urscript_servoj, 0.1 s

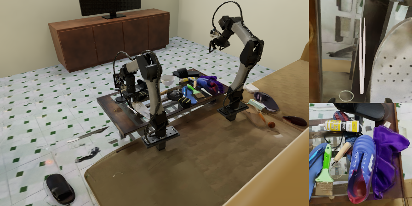R joints -12 78 99 -82 -7 -11, 287 -321 318, 49 2 -87, 1 -100 -1, 93. L joints 6 103 72 -59 0 -7, 317 314 65, -1 0 -100, 22 -98 0, 44. Camera -754 717 826, 73 -39 -56, -47 -88 -1
servoj([-0.2171, 1.3639, 1.7304, -1.4338, -0.1242, -0.1937]) # right
rq_move(0) # right
servoj([0.1015, 1.8015, 1.2532, -1.0293, -0.0052, -0.1156]) # left
rq_move(135) # left

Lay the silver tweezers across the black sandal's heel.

servoj([0.1017, 1.8022, 1.1644, -0.9416, -0.0056, -0.1078]) # left
rq_move(205) # left
